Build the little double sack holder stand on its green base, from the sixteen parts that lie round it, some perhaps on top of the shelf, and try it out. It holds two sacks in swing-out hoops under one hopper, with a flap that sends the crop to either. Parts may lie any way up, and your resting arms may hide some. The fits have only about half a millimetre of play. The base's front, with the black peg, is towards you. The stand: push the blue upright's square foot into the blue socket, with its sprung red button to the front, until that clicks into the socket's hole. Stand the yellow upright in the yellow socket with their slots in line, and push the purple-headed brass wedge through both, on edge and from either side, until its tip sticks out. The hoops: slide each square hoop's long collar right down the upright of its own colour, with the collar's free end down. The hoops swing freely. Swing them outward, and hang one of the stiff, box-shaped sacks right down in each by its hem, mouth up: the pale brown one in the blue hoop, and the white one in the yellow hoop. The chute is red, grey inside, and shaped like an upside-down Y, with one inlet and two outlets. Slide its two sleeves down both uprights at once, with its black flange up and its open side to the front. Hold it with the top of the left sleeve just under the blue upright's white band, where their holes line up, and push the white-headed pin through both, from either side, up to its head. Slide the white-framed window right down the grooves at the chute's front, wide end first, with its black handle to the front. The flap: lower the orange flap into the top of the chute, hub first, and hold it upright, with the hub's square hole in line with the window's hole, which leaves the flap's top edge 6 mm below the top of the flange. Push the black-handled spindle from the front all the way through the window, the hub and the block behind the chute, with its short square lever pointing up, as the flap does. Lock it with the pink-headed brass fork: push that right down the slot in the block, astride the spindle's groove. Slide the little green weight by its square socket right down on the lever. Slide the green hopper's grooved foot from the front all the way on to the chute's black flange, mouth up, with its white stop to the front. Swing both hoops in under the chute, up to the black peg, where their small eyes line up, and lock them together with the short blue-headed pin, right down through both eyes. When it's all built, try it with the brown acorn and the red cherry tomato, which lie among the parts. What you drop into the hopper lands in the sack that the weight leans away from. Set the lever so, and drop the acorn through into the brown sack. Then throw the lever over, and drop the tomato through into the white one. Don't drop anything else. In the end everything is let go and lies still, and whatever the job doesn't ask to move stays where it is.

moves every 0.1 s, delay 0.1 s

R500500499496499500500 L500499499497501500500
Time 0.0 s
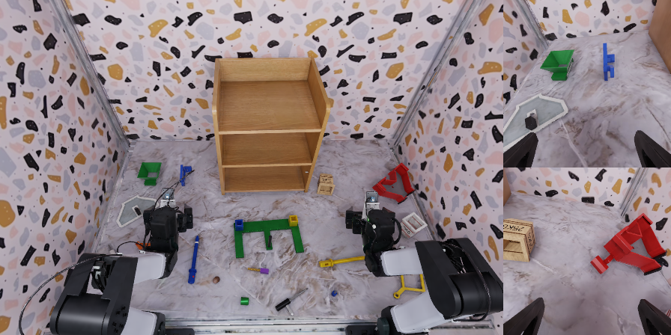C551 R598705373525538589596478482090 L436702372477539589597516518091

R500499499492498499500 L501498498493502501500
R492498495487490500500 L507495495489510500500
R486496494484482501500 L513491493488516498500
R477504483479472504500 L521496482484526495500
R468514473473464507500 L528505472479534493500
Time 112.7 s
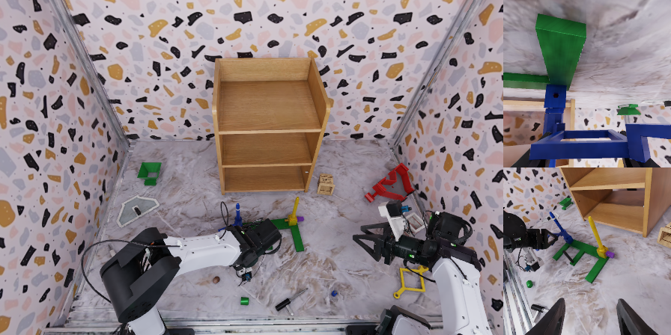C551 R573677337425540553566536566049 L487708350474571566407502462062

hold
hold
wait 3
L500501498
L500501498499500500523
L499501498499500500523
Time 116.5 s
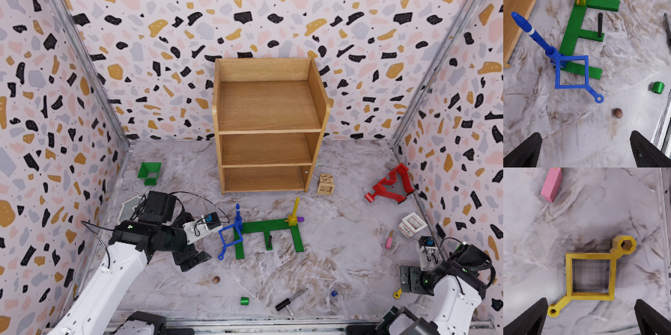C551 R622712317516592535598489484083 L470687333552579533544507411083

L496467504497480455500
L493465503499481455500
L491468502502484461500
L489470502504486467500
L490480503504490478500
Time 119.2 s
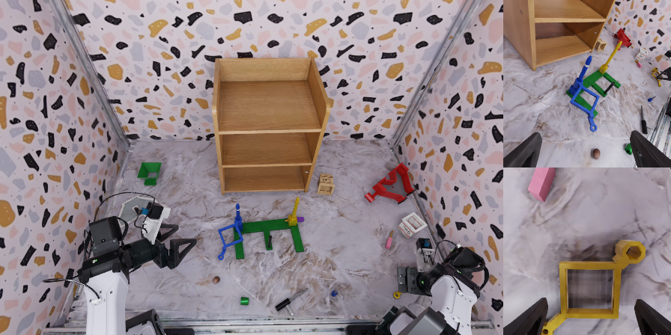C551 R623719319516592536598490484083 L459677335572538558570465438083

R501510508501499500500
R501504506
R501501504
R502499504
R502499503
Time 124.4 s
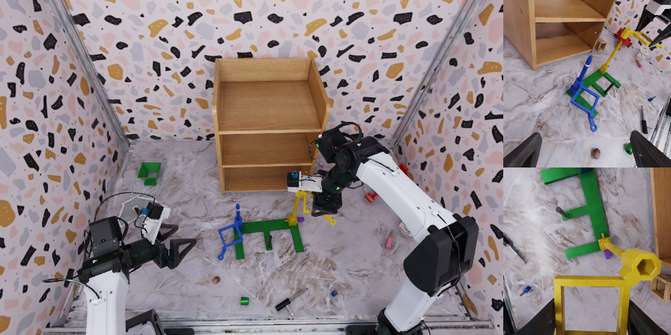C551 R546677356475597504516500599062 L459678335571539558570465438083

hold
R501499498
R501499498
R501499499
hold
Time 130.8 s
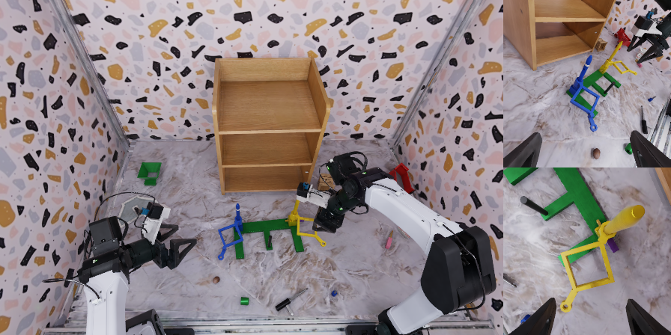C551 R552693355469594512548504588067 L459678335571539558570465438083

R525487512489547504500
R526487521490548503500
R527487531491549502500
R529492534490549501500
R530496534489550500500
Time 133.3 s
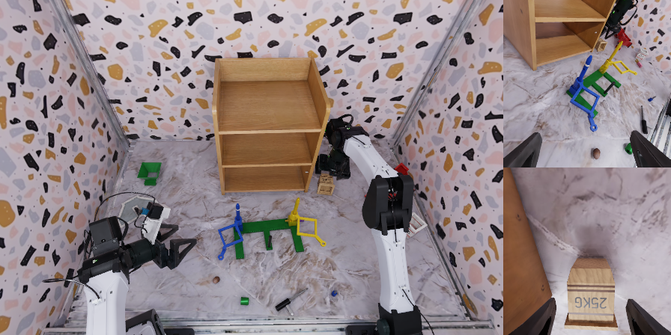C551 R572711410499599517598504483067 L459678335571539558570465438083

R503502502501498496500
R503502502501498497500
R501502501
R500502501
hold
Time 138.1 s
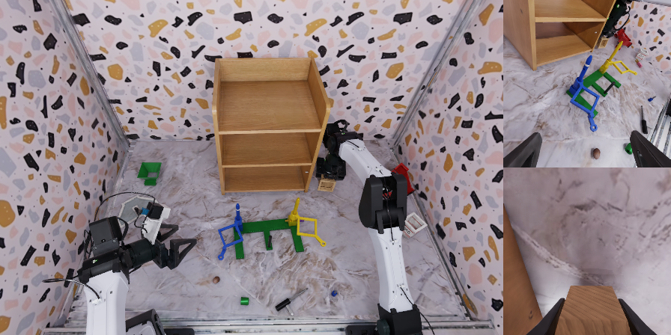C551 R573717413502598519599501485048 L459678335571539558570465438083

R503477489499505504490
R503473492503505505490
R503463497507506505490
R505451497511507505490
R506444497514508505490
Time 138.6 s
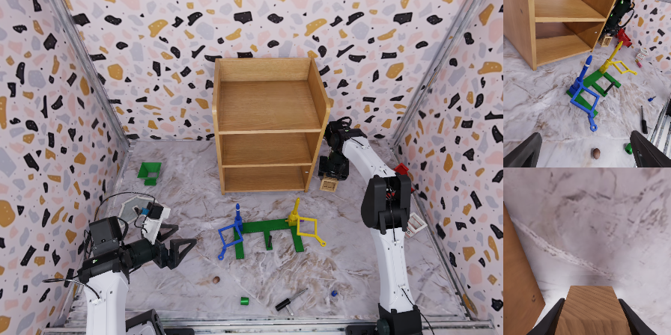C551 R574713410501599517598503479048 L459678335571539558570465438083

R509441489515510505490
R512440485516511505490
R506442474515513508490
R499444466513515512490
R484451453506519519490 L500499500
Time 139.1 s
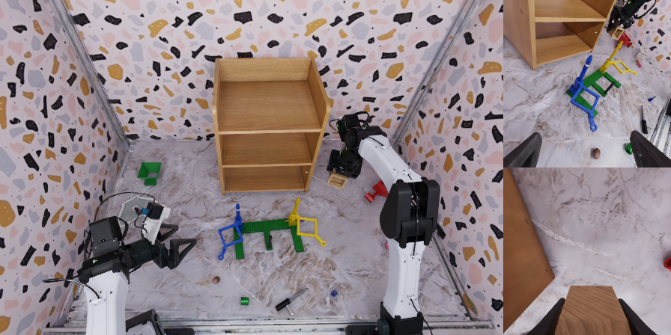C551 R577696401499596527594510468048 L459678335571539558570465438083

R471458445499522526490
R454463443491524532490 L500499500502501500500
R441467440485524537490 L499499500503501501500
R433467439480523538490 L500500502494499501496
R432466435475523538490 L501501505485496500500
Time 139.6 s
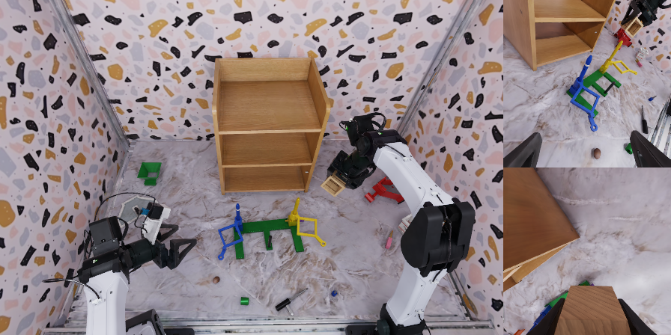C551 R566681383478594526575533443048 L459678335571539558570465438083

R437461433470523536490 L507497512474493500500
R440458431467523535490 L512494518467491499500
R446456430463523532490 L519491524461487500500
R450455431462522529490 L524489528458483502500
R455468448468518524490 L533488530459479505500
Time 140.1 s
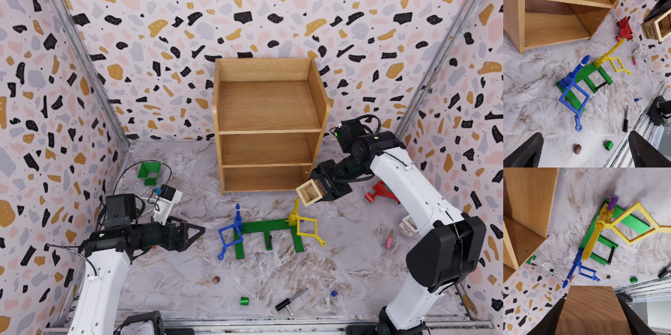C551 R543669362446584505541532415048 L466674341571555544570447452080

R459482467475514519490 L539489530460476507500
R466507493487510512490 L547488526465472509500
R471525514498508507490 L552489525469469510500
R476538524504505503490 L557492518476470509500
R479545529507503501490 L559493515482470508500
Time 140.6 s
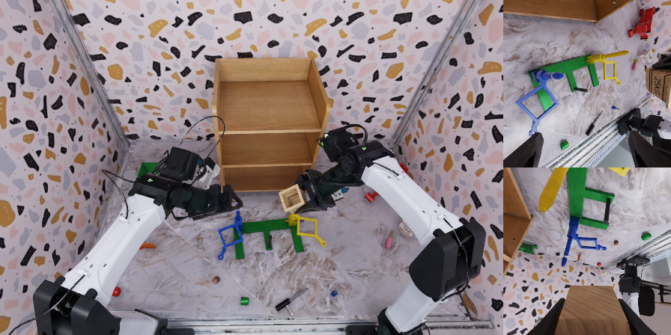C551 R530670354434575496524515404048 L490667350560575526579440489080

R485543520503501498490 L558496513489477503500
R491539508499499496490 L559497514495483498500
R496522502499499497490 L540503511497489498500
R498511498 L525506510499493499500
R500504498 L511502510501494500500
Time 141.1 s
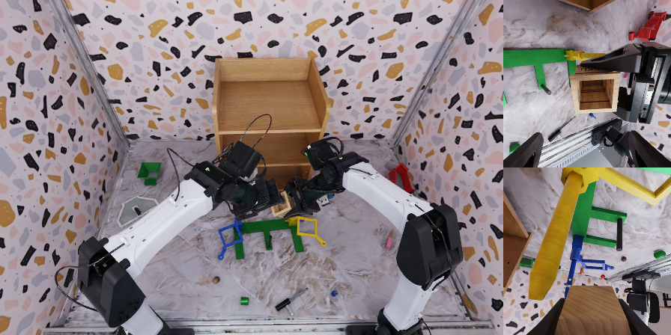C551 R526685359436577495523513404048 L514667350555581522581443509080

R500502497 L505498510502495500500
R500502496 L503496511503496499500
R500502496 L503496510503497499500
R500501497 L503497510503497500500
R499498498 L503498510503498500500
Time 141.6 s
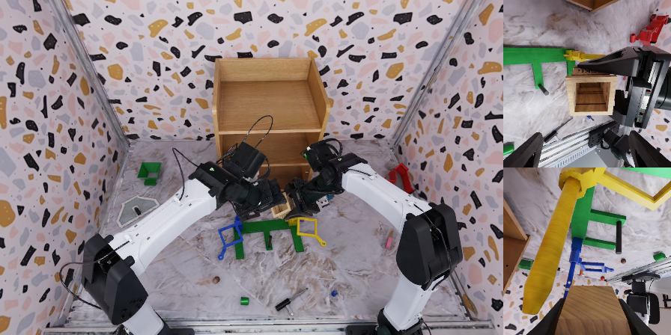C551 R526687359437578495523513404048 L515668350554581522581443513080

R500497499 L502498509503498500500
R500497499 L502499506
R500496499 L501499503
R500495500
R500496500
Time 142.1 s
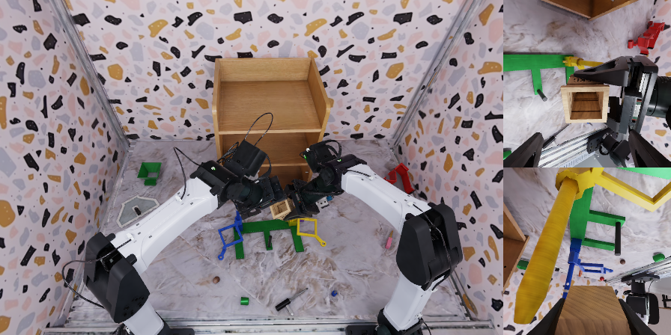C551 R526687358437578495524513404048 L516668353554580526581442513080

R500497500
hold
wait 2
L502503501
L505505503
L509512506500501500500
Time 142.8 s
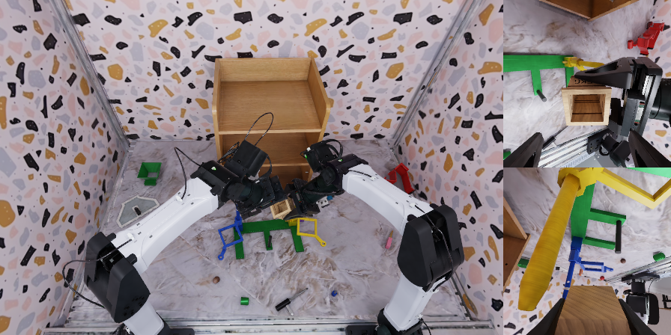C551 R526686358437577495524514404048 L516668353554580526581442513080

L513516507
L514515509
L514514508501501499500
L510514505500501500500
L506514502499501501500
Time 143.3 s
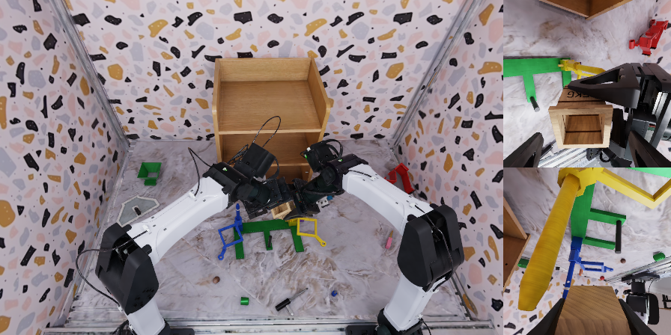C551 R526686358437578496524514404048 L521673355554580525581442511080

L504512500
R498498499 L503511500
R497498498 L503511500
R497498498 L503511500
R497498498 L503511500
R497498498 L503511499
R497498498 L502510499
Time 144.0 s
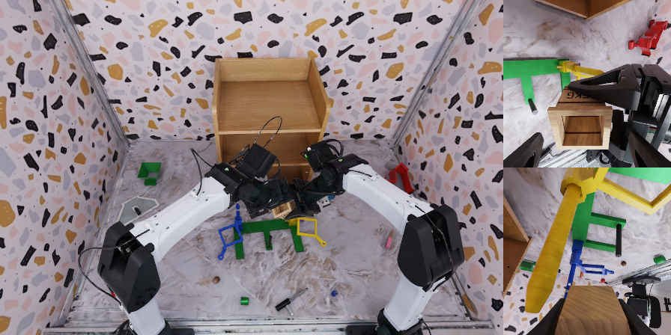C551 R527687359438579497523514404048 L522673356554580525581442511080

R496498498 L501510499
R496498498 L501510499
R496498498 L501510499
R496498498 L501510499498500502465
R496498498 L501510499498500502465
L500507498498500501481
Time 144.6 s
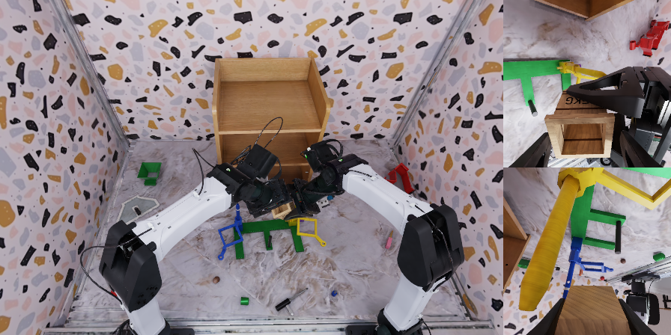C551 R526686358437578495523513404048 L522675356553581525581443512060

L502502498500501500490
L501502498500501500490
L501502498500501500490
L501502498
L501502499
L501502499
L501502499
L501502499
L501502499
L501502499
L501502499
R500499501501500500523 L501502499
R500499501501500500523 L501502499
R501500501501500499517
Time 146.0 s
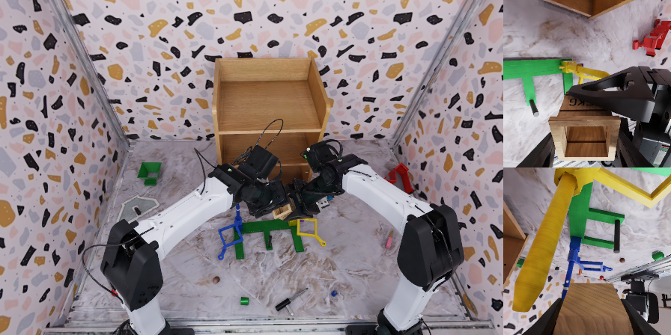C551 R524686357436576494525513404061 L523676356552582524582444512055

R508504505501502497500 L496495500
R511505506501503496500 L495492501
R509505505501502496500 L496492500
R514494502500501497500 L497492500
R517483498 L497493500
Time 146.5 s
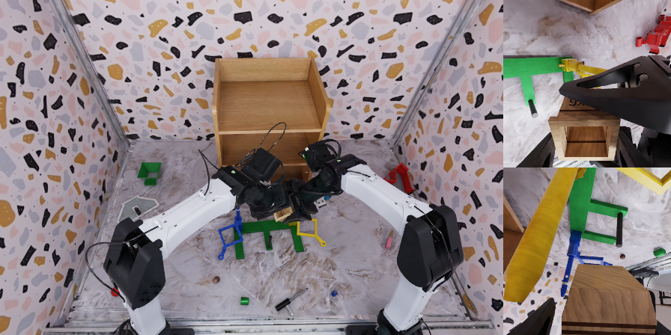C551 R524685357435576494525514404069 L524678355552582523582445512055

R522474496502497500500 L498492501502500498490
R526470494505494502500 L499492501502501498490
R530474495513488505500 L487491496498497502490
R531480495521483508500 L475492491493494506490
R532485493529477509500 L457497479485488512490
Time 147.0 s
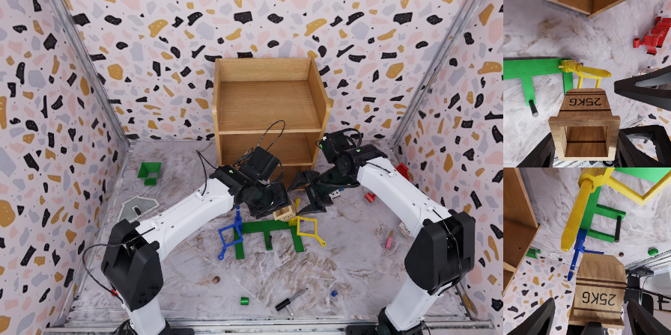C551 R533675359434575499527523407069 L522676355552582524583445511055

R534489490535474509500 L446501469478484517490
R533491489540472508500 L436509464475482523490
R532493488543472507500 L431516461474482528490
R529495487545472505500 L431517472480488530490
R527497486547473504500 L434513482486494531490
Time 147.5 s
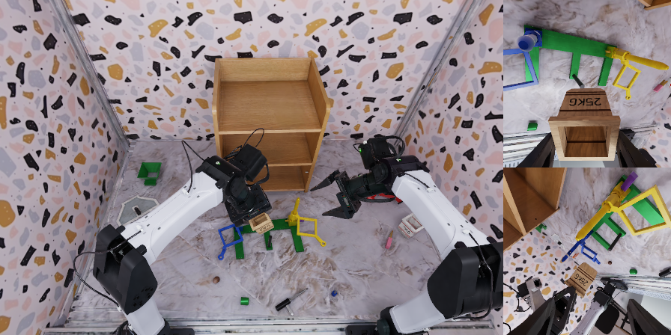C551 R549670356427567512544560434069 L504677346531595510588467535055

R525499485548474501500 L446515500493499527490
R524499485548476500500 L456522511496502524490
R521500485549477498500 L471531515497502518490
R519501484549478496500 L482532516499501513490
R517504484549479494500 L489530507497500510490
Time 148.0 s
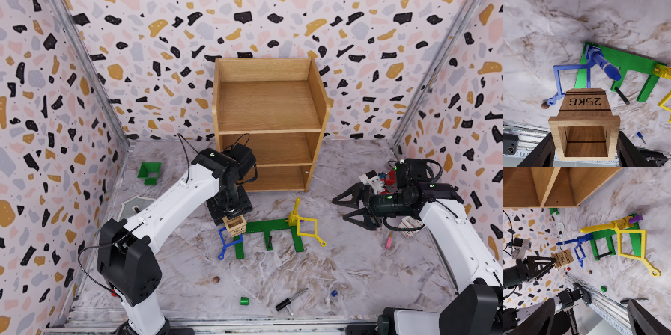C551 R562669349423557528556582486069 L489682349508599506592490538055

R515504484549480492500 L491530499494500509490
R514505484549481490500 L492524497494500508490
R512506484549482488500 L493518497495500507490
R510507485547484487500 L493513497496499506490
R509509486544486486500 L494511497497499505490
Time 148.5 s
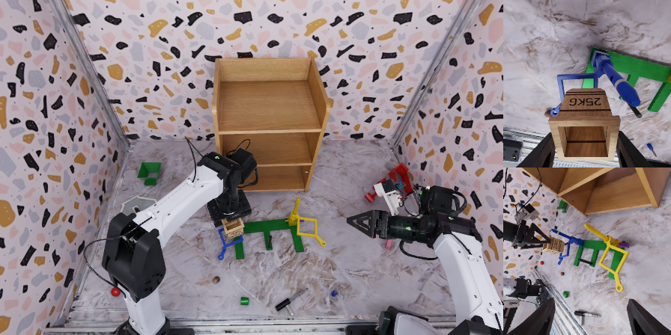C551 R570672342424548544564566539069 L488687350504600505592495538055

R507510489536489487500 L494511497496499505490
R507511491530492488500 L494511497496499505490
R502512493518494493500 L494510497496499505490
R499513494508495498500 L495507496497499504490
R496509496503496501500 L496503496498499502490
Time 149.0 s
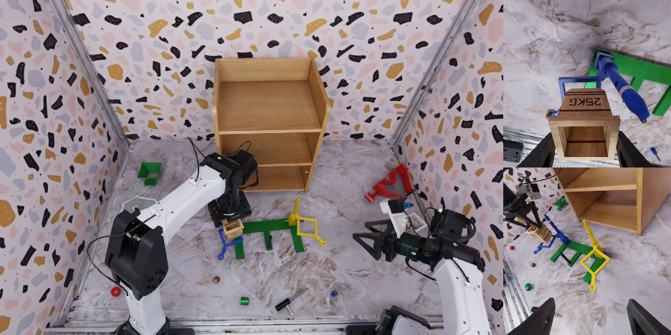C551 R574676337428542555569536563069 L487690350501600503593498538055

R496506497501497503500 L497501497
R496505498500497504500 L499499498
R496503498500497504500
R496503498500498504500
R496503498500498504500
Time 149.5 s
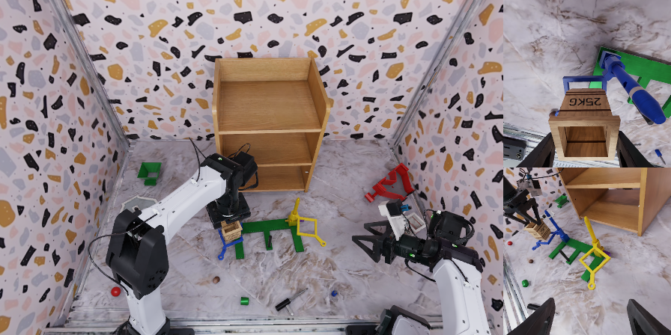C551 R574677337427542554568533565069 L486690349499600502592500538055

R497503498500499504500
hold
hold
hold
hold
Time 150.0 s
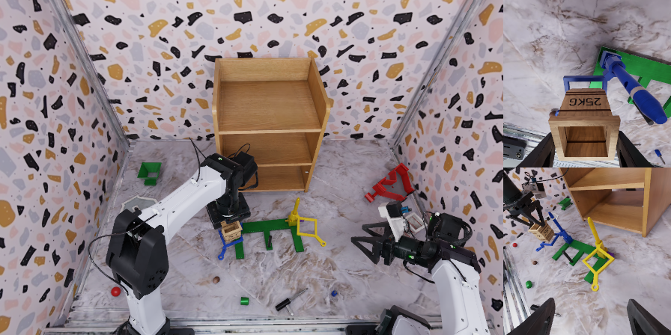C551 R573678336425539554566536566069 L486690349499600501592501539055

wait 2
L500500501
L500500502
L500501502
L499502501
L500502501
L500502500
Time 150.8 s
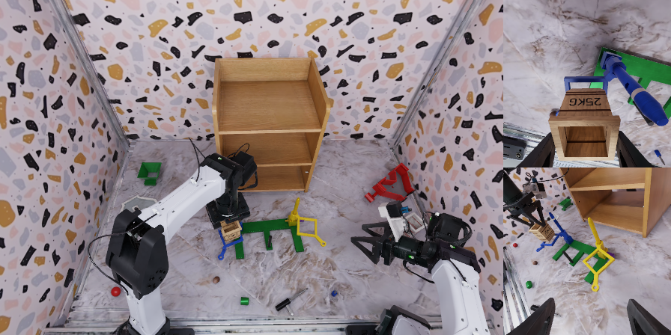C551 R573678336425539554566536566069 L486691349499600501592501539055

L501502500
L501502500
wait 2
L501502502
L502503503502501499490
L502506503
L502508502
L503510504
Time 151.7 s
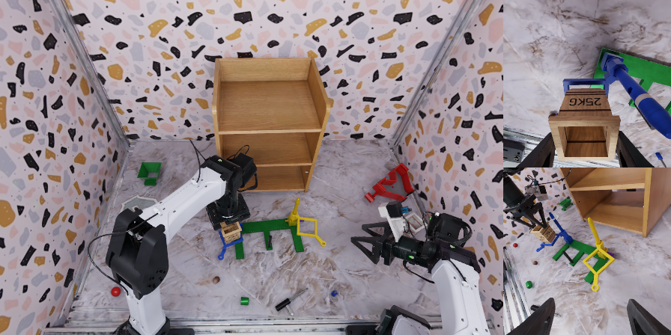C551 R573678336425539554566536566069 L486693349499600501592501539055

L504512506503501499490
L503515505
L502517503
L502514503
L502512504
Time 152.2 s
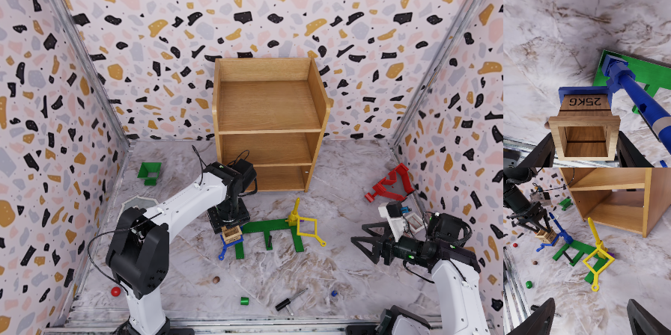C551 R573678336425539554566536566069 L486698349499600502592500539055

L502510504
L502510503
L502511503
L502512503
L501510502500501500490
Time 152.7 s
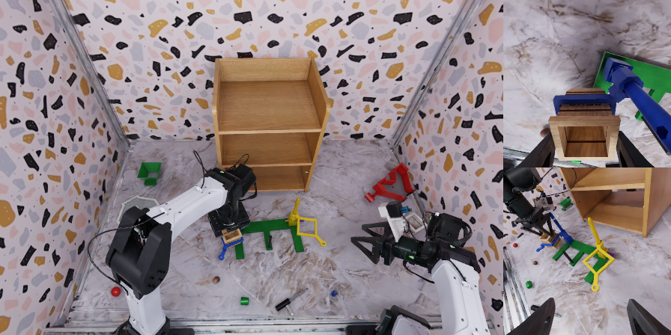C551 R573678336425539554566536566069 L486703349500600503592499539055

L499509500499501501490
L499507500
L499507500
L500506500
L500505500
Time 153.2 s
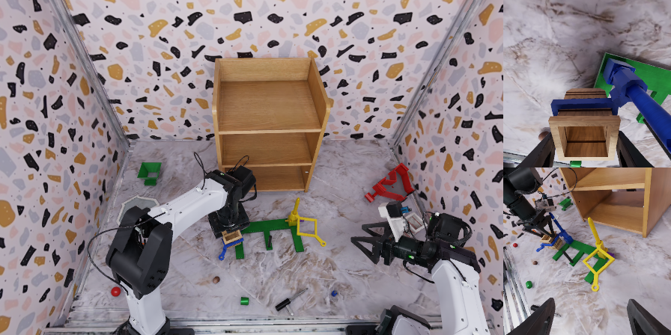C551 R573678336425539554566536566069 L486704350500600503592499539055

L499505500
L499505500
L499505500
L500504500
L499502500
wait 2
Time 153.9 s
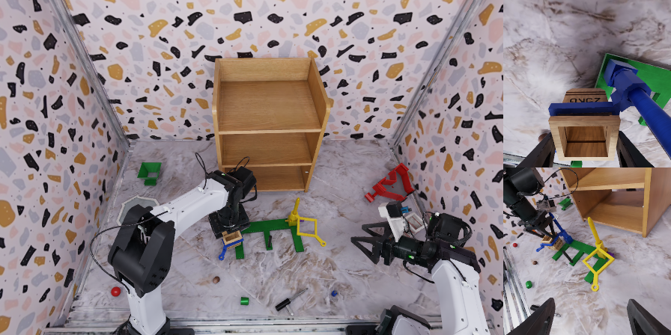C551 R573678336425539554566536566069 L486705350499600502592500538055

hold
L500500500500500500523
L500500500500500500523
L500500500500500500516
hold
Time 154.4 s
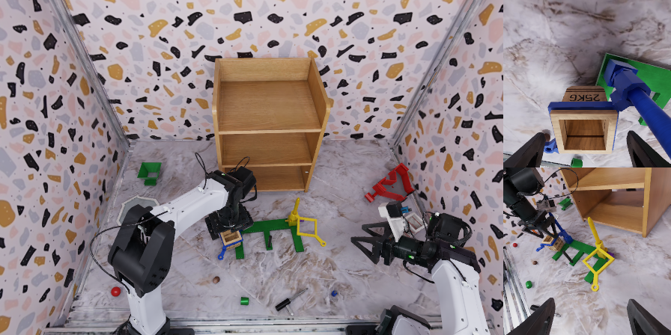C551 R573678336425539554566536566069 L486705350499600502592500538076

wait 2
R507504504495501495509 L499491498
R513508508491503490509 L498481497500499501500
R530512517486505482505 L499474495499499500500
R543514524483507476500 L501468494499500498500
R557517527480507470500 L501471495499502494500
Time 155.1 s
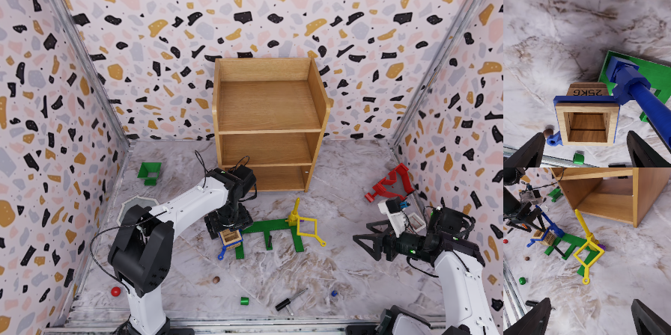C551 R578680340431551552572535560077 L486703349498600501592501538076

R564521526477506467500 L501474495500503492500
R571522522476503465500 L499473496501507486500
R575523519474501464500 L499471498503510481500
R575524514473499466500 L495471497506515475500
R573523510473497468500 L493472495508519470500
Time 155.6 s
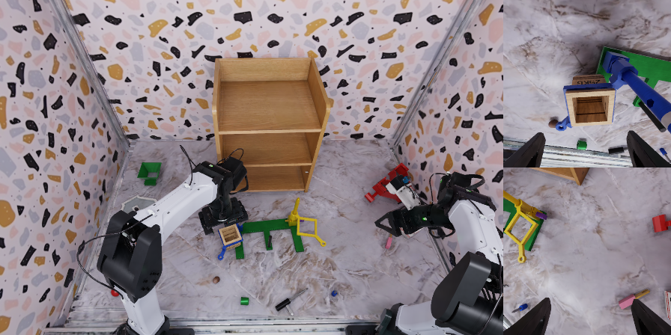C551 R603688353461585535586521545077 L483696349508600500594492534076

R566520507475496472500 L491471495515523467500
R560517505477496476500 L491467496522526464500
R549514503481495481500 L491464494530528465500
R542512502484495484500 L492461494537528466500
R534510503487495487500 L494461493543528470500
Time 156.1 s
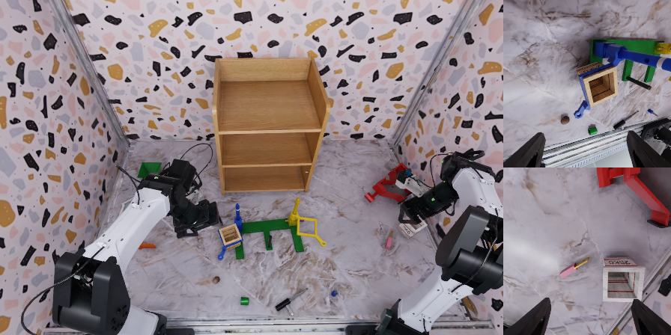C551 R626697360488599510590506544077 L471689345542590511589457512076

R529508505489495489500 L494461493547526474500
R521506504493496493500 L496462493551525479500
R514504501495497496500 L496463492554523483500
R507502498496498498500 L497466491554520488500
R505500499497498499500 L497468491554517492500
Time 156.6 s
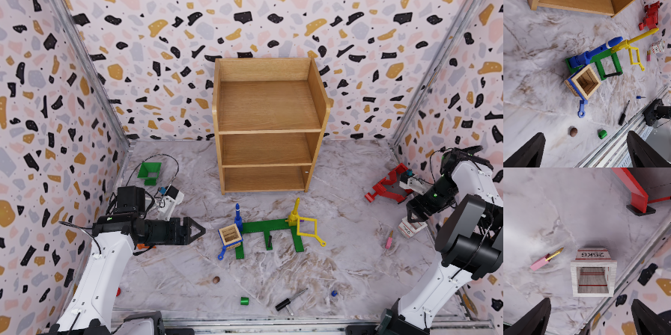C551 R634700362498600502589501546077 L463683339566565538576442470076

R502500499498498499500 L498472492548514497500
R502501499498498500500 L497477494543511500500
R501501499498498500500 L498484496530507501500
R501501499498498500500 L499491497519504500500
L502490499513504499500
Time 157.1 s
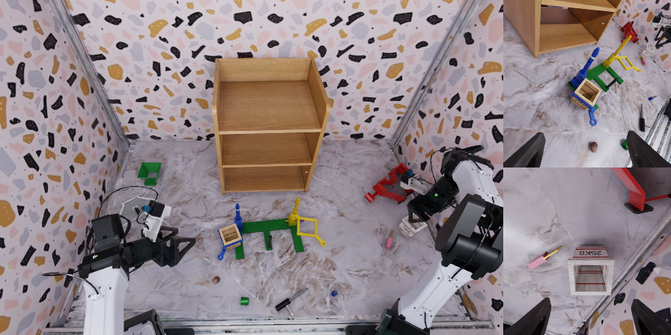C551 R635700362499600501588500547077 L458680336569545557573460444076

L504489501510504498500
L505487501509505498500
L505486501509504498500
L505486501508504498500
L505486501508504497500
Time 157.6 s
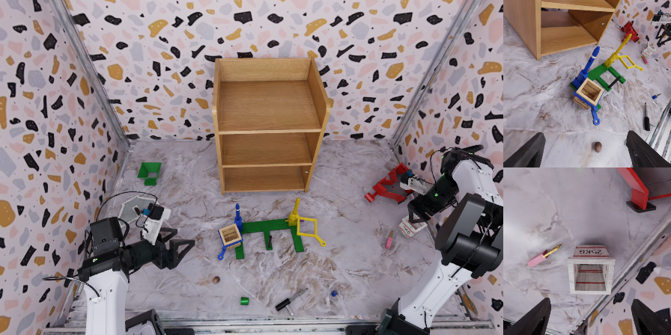C551 R635700362499600500588501548077 L458681335569544558573463442076

L505488501507503498500
L503490501505502498500
L502494501503501499500
L501498500
hold
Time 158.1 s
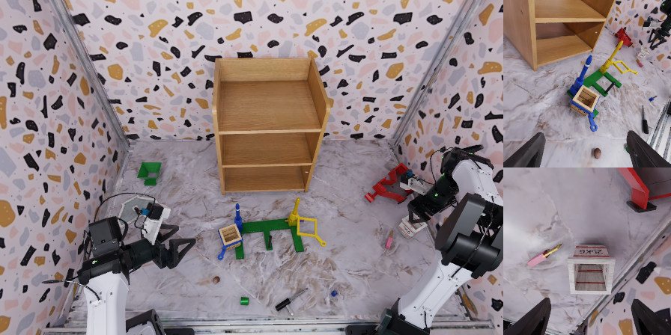C551 R635700362499600500588501548077 L459677335571538559570466438076

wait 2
R501507503501500499500
R503514505503500498500
R503521505503500498500
R502527503
R501525502
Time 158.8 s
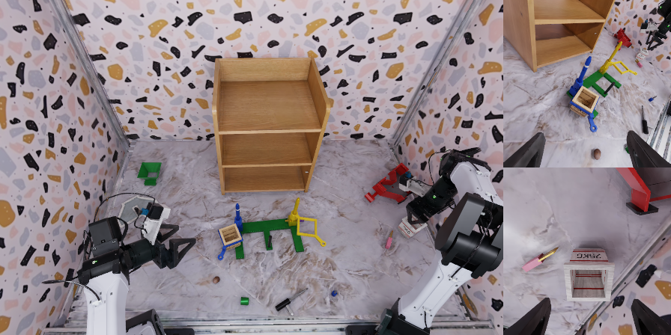C551 R635703363500600501588500548077 L459677335571538559570466437076

R501524501501500500500
R500519499499500501500
R499515499
R499510498
R498507498
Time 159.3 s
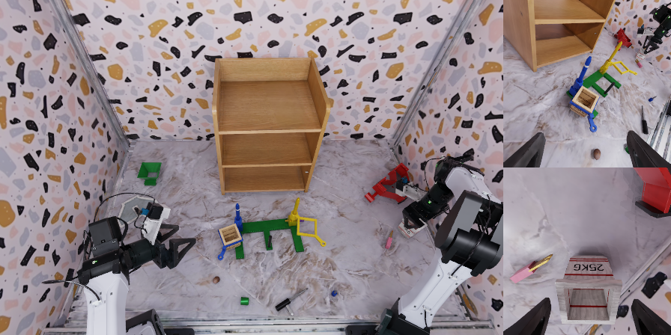C551 R636710363500600500588500548077 L459677335571538559570466437076

R498505498
R498505498
R498505498
R498505498
R498503498
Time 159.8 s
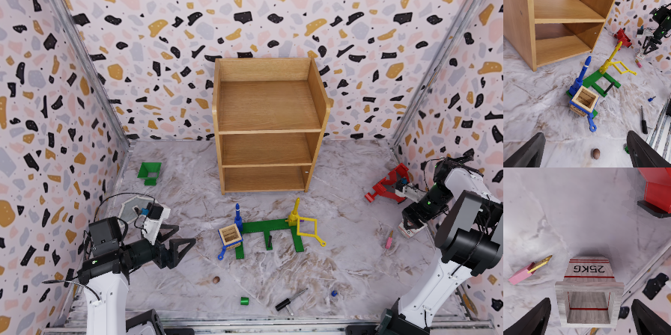C551 R635710362500600500588500548077 L459677335571538559570465438076

hold
hold
hold
R500499501500500500467
R500499500500500500467
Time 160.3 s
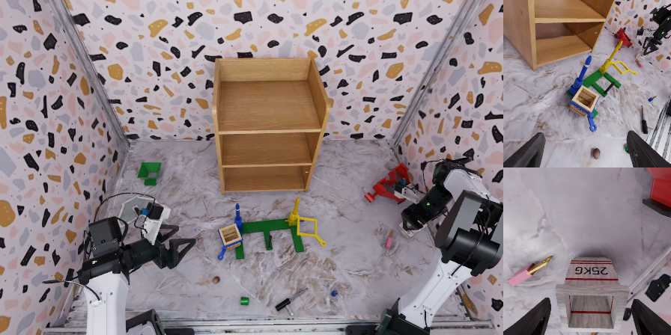C551 R635711362499600500588501548070 L459677335571538559570465438076

R500499500500500500481
R500499500500500500489
R500499500500500500489
R500499500500500500489
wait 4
R497489501
R494479501500501500490
R492472501500501502490
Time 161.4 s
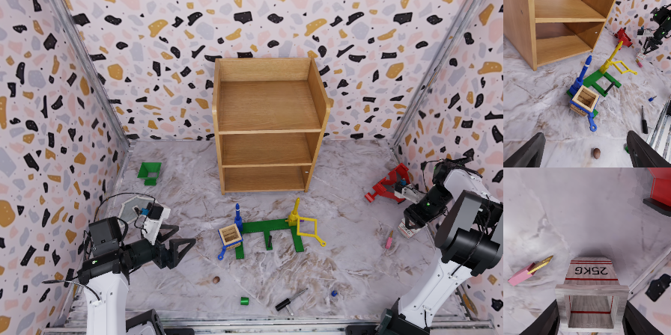C551 R635711362499600499588501548055 L459677335571539559570465438076

R490469501501502503490
R487470501502501503490
R485471501502500503490
R479473503502498502490
R474474505503497502490
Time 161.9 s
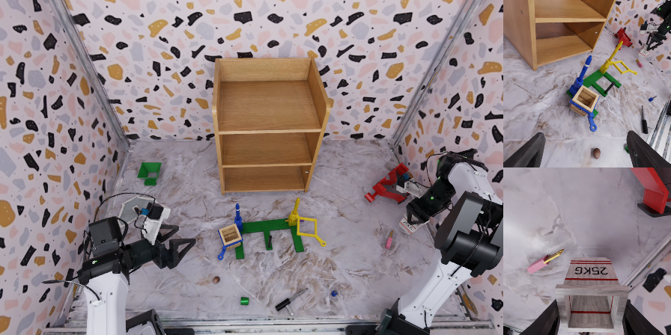C551 R633703362497600499587503548055 L459677335571539559570465438076

R461475505502494504490
R452475504502492506490
R440473501501489507490
R431471497500487508490
R425469493500485507490
